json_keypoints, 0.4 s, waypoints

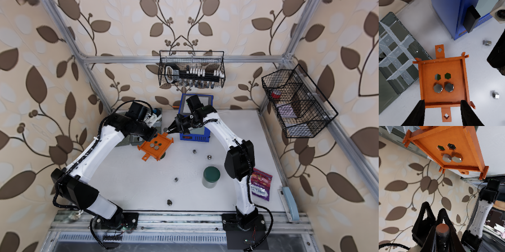R 360 54 250, -15 88 -45, -87 -34 -36, 15. L 352 142 245, 45 -21 -87, -58 -81 -10, 44. Camera -127 -61 895, 63 2 -78, 1 -100 -2
{"right": {"points": [378.6, -51.6, 303.9, 375.6, 59.7, 255.8, 345.2, 48.0, 243.3]}, "left": {"points": [297.5, 167.6, 349.4, 333.1, 115.7, 242.3, 370.1, 167.9, 248.6]}}

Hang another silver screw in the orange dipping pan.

{"right": {"points": [378.6, -51.6, 303.9, 369.1, 57.2, 253.1, 351.7, 50.5, 246.0]}, "left": {"points": [265.1, 155.7, 400.9, 303.1, 89.4, 302.9, 353.4, 127.3, 318.2]}}
